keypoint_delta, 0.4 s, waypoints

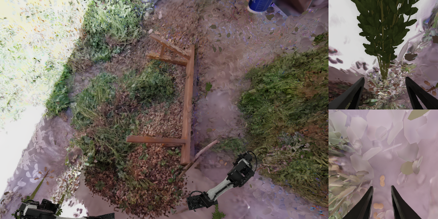R 598 1490 197, 22 97 -13, -50 -1 -86, 38. L -812 1470 -53, 7 99 12, -96 4 27, 85. Camera 1520, 0 89 45, 100 0 0

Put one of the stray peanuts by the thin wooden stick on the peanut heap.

R500500500497500495501500503 L500492506503498503494501503
